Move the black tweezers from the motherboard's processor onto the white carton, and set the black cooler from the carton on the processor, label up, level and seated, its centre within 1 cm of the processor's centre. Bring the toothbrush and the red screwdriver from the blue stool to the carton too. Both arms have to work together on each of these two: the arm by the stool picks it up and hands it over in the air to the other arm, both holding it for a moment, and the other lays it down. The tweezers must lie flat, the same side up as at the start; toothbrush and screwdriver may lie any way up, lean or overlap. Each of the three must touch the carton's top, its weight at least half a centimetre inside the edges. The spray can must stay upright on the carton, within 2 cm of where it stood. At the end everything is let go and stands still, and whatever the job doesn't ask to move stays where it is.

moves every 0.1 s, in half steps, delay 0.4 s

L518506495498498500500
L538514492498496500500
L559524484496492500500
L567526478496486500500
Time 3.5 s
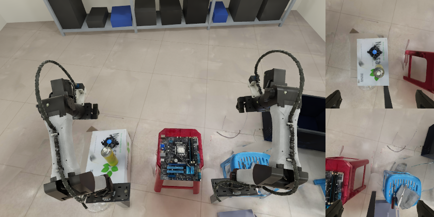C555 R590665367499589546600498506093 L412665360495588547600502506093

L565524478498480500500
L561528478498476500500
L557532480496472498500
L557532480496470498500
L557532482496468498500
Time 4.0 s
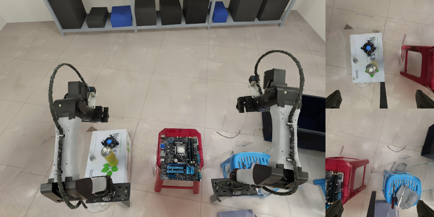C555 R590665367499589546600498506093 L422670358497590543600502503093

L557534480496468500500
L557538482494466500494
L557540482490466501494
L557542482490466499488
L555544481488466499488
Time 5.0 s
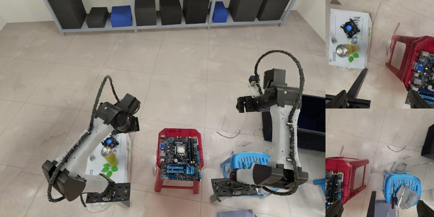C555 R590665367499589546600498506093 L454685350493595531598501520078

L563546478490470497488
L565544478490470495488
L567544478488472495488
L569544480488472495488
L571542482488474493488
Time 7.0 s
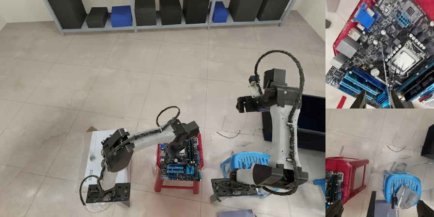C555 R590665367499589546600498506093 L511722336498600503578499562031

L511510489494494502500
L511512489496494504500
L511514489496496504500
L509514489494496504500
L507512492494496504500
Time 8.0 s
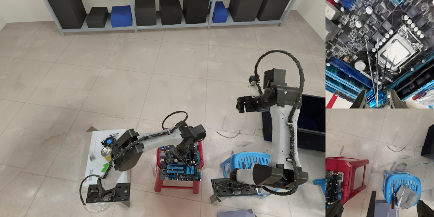C555 R590665367499589546600498506093 L519727334501600501575499566031

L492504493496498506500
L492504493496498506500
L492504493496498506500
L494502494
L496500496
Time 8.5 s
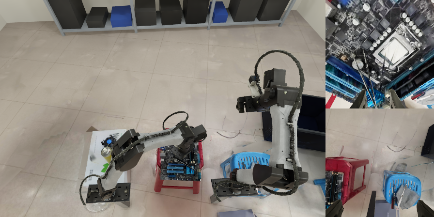C555 R590665367499589546600498506093 L520727334502600501575498567031

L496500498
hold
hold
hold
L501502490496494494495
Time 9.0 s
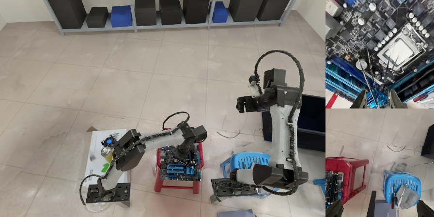C555 R590665367499589546600498506093 L519728333499600499574502567031

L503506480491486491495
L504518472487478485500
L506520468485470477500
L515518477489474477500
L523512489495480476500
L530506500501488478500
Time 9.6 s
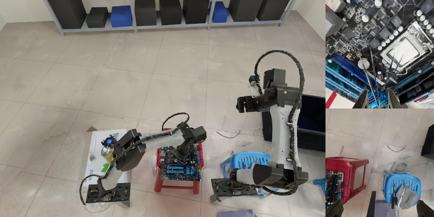C555 R590665367499589546600498506093 L518730331499600496571504570027

L524506500501494484500
L516504501501496488500
L514500503503498490500
L506500502501498492500
hold
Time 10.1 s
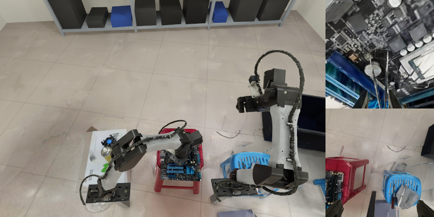C555 R590665367499589546600498506093 L518737327505599489563505578027

hold
hold
L504500500502500494494
L504500500502500496494
L504500502502500496488
L504500504502500498488
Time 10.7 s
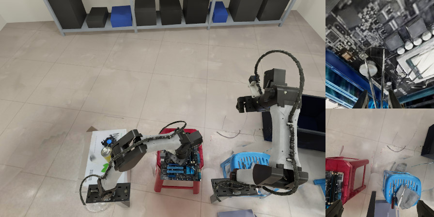C555 R590665367499589546600498506093 L520737327508599490562503578026

L504500504502500498490
L502500504502500500492
L498500502500500502495
L496500500500500502495
L496486500500500502504
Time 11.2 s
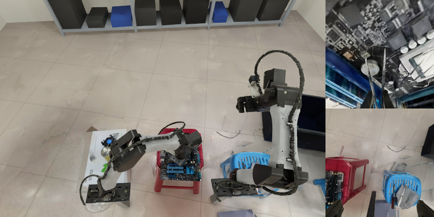C555 R590665367499589546600498506093 L520737327510599490562502579013

L498474498
L496452500
L500432500
L502426502
L498428500
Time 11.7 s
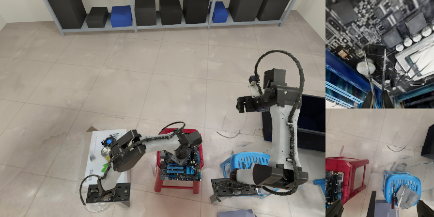C555 R590665367499589546600498506093 L520737327511599490562501579013

L494446498
L494462498
L496472498
L498474500
L502472502
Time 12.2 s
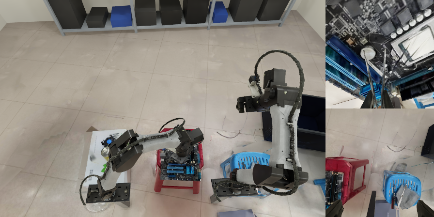C555 R590665367499589546600498506093 L521730327510599490562502579013

L502472502
L504474502
L500482502
L500492502
hold
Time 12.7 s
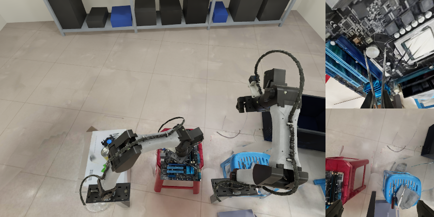C555 R590665367499589546600498506093 L520729327509599489562503579013

hold
hold
hold
hold
hold
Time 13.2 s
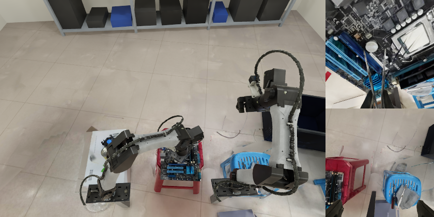C555 R590665367499589546600498506093 L520725327511599490562501579013

L500504500
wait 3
L482494499500502500500
L466486498500504500500
L438478500500506502500
L420468505500508500500
L407474514500510500500
L403486514500512502500
L403502514500516504500
L405512514500518504500
L407516518500518504500
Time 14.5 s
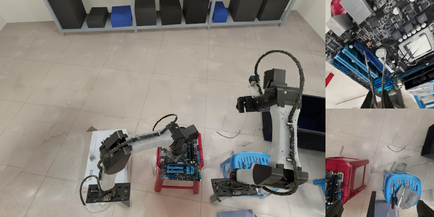C555 R590665367499589546600498506093 L514723327510599490563501578013

L409516522502518502500
L413516523502520500500
L415516523504520500500
L415514523504522500500
L413514521504522500500
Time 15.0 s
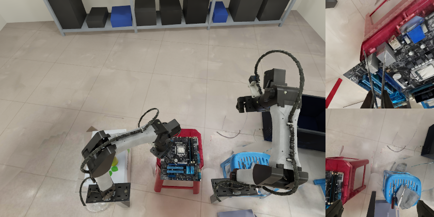C555 R590665367499589546600498506093 L494722331508599490566502575013

L413512521504522500500
L411510520504524500500
L413508517504524500500
L411506514502526502500
L408506510502526502500
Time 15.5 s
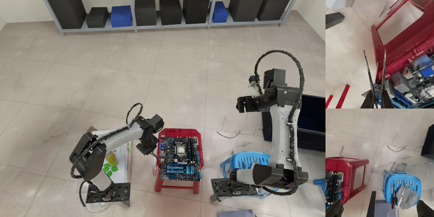C555 R590665367499589546600498506093 L477725337507599490571502571013

L408506508502526502500
L406506502500526504500
L406504502500528504500
L406504500498528504500
L406504498498528504500
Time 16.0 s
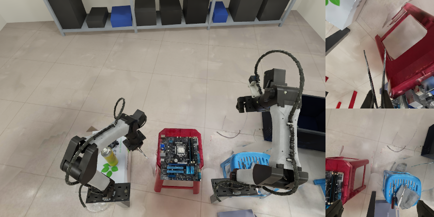C555 R590665367499589546600498506093 L460725342507599492576500565013

L408504496498530504500
L410506496498530504500
L412506496498530502500
L412506498498530502500
L412508500498530502500
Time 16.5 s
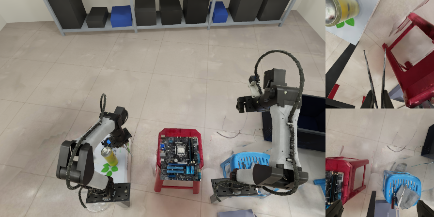C555 R590665367499589546600498506093 L442725346505600494581499559013

L414510503498530502500
L414512507500528502500
L413514513500528502500
L413516517502528502500
L413520521504528502500
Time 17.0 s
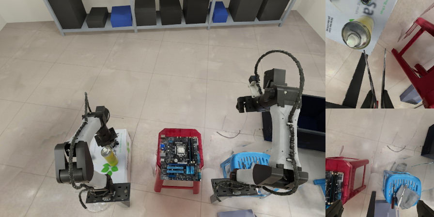C555 R590665367499589546600498506093 L423725347503600494586500551013

L413526523504528502500
L413530523506528502500
L415536525506528502500
L419542525506526502500
L424550529506526502500
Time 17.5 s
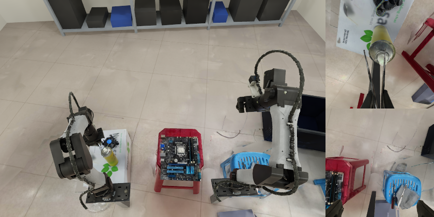C555 R590665367499589546600498506093 L406727348502600493591501542013

L426558529506524502500
L432566530506522502500
L438572530508522501500
L446576531508522501500
L452580531508520503500
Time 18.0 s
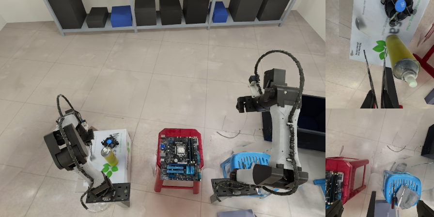C555 R590665367499589546600498506093 L391735351502600494595500532013

L458584531508518503500
L462588530508518503500
L468592528508516503500
L472592528510516503500
L478592525510516503500
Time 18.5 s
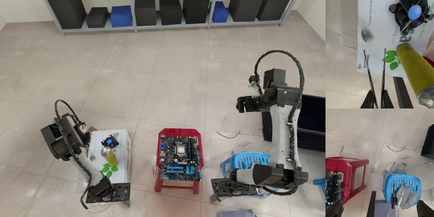C555 R590665367499589546600498506093 L381749355502600495597500522013

L480594525510514503500
L485596523508514501500
L487596523508512501500
L491596521508512501500
L495590520508512501500
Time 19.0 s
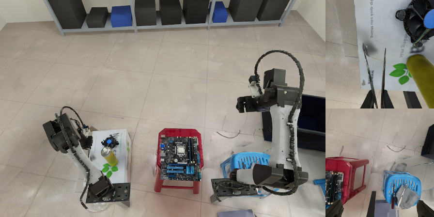C555 R590665367499589546600498506093 L378764358501600495599500515013

L499568516508510501500
L499558514508508501500
L499550512508508500500
L500552508506508500500
L506550504504506498500
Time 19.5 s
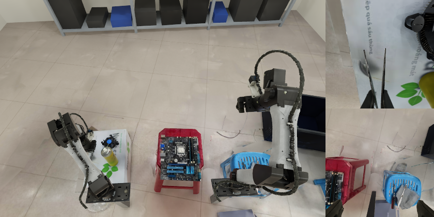C555 R590665367499589546600498506093 L376783360500600497600500509013

L508540500502506498500
L506534502504504498500
L506532502504504498500
L508534501
L510536497502504496500
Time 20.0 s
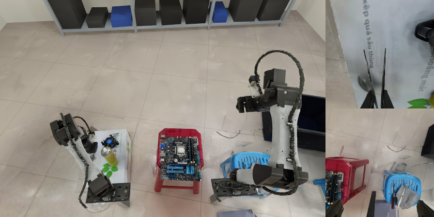C555 R590665367499589546600498506093 L375791361498600499600502507013

L510532497502504496500
L510530497502504496500
L510524497502504496500
L510520495502504496500
L512518495500504496500
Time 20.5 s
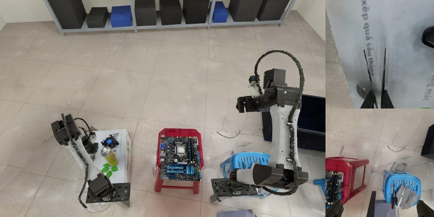C555 R590665367499589546600498506093 L375794362498600499600502507013

L512518495500504496500
L512518493500504496500
L514518493500504494500
L513516491500504494500
L510510495
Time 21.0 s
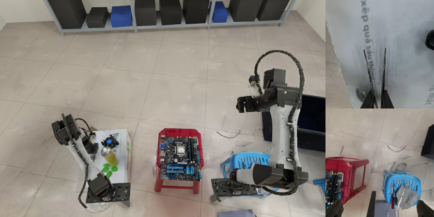C555 R590665367499589546600498506093 L375796362497600500600503507013

L506502500
L502500502
hold
hold
hold
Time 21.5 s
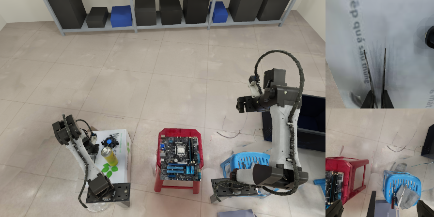C555 R590665367499589546600498506093 L376798361499600499600501505013

hold
L502500498500500500524
L502500498500500500524
L502500498500500500516
hold
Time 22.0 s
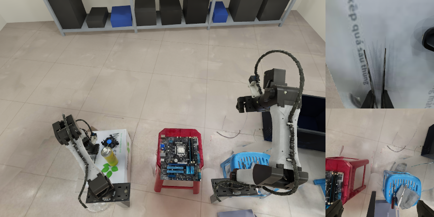C555 R590665367499589546600498506093 L376798362500600500600500504013

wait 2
L496480504
L493462508
L493428520500512500500
L494394534500524502500
L505380552504536504540
L520384561504546504540
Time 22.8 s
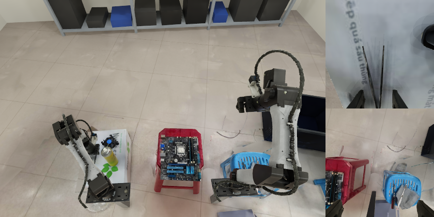C555 R590665367499589546600498506093 L377798361500600500600500504036

L538408558500552502537
L547426551498554500517
L555438547498554500509
L557442547500552502500
L559454548502552502500
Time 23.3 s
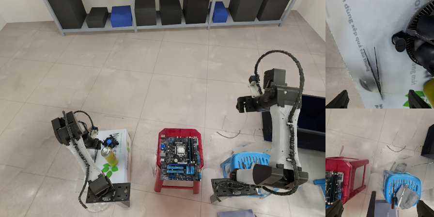C555 R590665367499589546600498506093 L379783368500600501599500487080

L557464549504548504500
L536470538504534504500
L528482530504528504500
L522490527504522504500
L518496525506520504500
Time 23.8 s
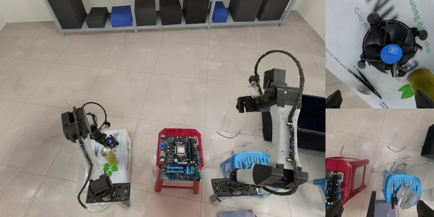C555 R590665367499589546600498506093 L391777374501600498590498456092

L518500525506518504500
L513502521504514502500
L509508513502510502500
L505512510502508502500
L503516510502508502500
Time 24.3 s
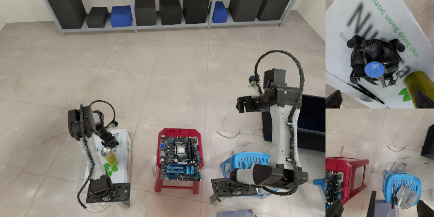C555 R590665367499589546600498506093 L400777378501600499579499439092

L504518508502508502500
L504518508500508502500
L504516506500506502500
L502510506
L499502508
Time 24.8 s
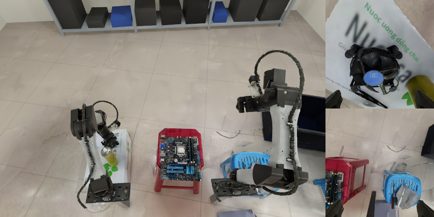C555 R590665367499589546600498506093 L402779379500600500575500434092

L497500508
L497500508
L496500506
L496500506
L496500506
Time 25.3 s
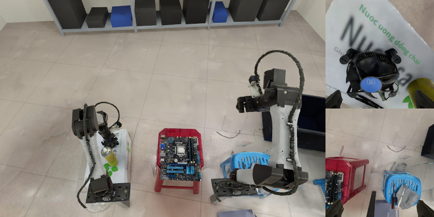C555 R590665367499589546600498506093 L404781379500600500573499432092

L498500504
hold
hold
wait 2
L498514496498502502500
L496526494498502504500
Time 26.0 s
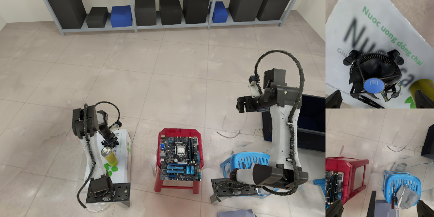C555 R590665367499589546600498506093 L403781380500600500573501431092

L496538496
L496540500
L492536506
L491528511
L492530504
L498526494
L497522488
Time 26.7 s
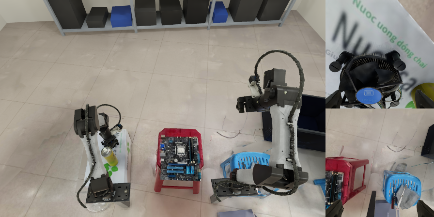C555 R590665367499589546600498506093 L403787379498600498572500431092

L493514490
L489512491
L490510493
L488510493
L488510495
